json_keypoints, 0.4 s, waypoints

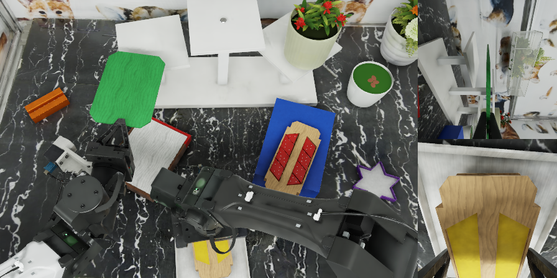R 163 15 37, 0 -1 -100, 17 -98 1, 90. L 316 180 211, 100 -9 -4, 4 -4 100, 3. Camera -17 6 836, 44 1 -90, 2 -100 -1
{"right": {"points": [162.8, 15.5, 156.5, 153.1, 68.6, 36.1, 172.0, -39.5, 36.9]}, "left": {"points": [196.5, 190.1, 216.5, 316.4, 179.5, 222.9, 315.6, 180.3, 200.1]}}

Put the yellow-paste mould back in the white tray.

{"right": {"points": [173.8, -71.4, 231.0, 168.5, -16.1, 111.0, 167.4, -127.3, 111.3]}, "left": {"points": [160.2, 102.9, 191.0, 277.0, 73.9, 194.9, 276.2, 74.9, 175.0]}}
